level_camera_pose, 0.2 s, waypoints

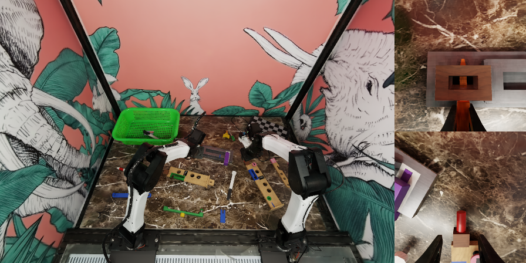R 276 824 510, -6 97 23, 94 -2 33, 43. L -2 839 549, 12 86 49, 97 -1 -23, 13. Camera 879, 1 77 64, 100 -1 0
R569706378494597523594498533043 L499710387512586549597499477013

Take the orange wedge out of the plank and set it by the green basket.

L499710383512586549597499477000
